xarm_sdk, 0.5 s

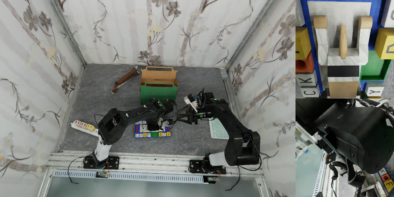R 218 -118 210, -10 97 -20, 85 -2 -53, 46. L 207 26 60, -5 11 -99, -100 -9 4, 37. Camera -122 33 974, 50 2 -86, 4 -100 0
right.set_servo_cartesian([218.3, -117.6, 210.4, -110.6, -55.2, 23.1])
right.set_gripper_position(415)
left.set_servo_cartesian([206.7, 25.7, 59.9, 177.6, 6.4, -85.3])
left.set_gripper_position(328)

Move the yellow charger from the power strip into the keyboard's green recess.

right.set_servo_cartesian([214.6, -119.8, 213.9, -105.8, -53.3, 18.3])
right.set_gripper_position(410)
left.set_servo_cartesian([209.6, 21.2, 103.1, 178.3, 5.1, -85.2])
left.set_gripper_position(319)
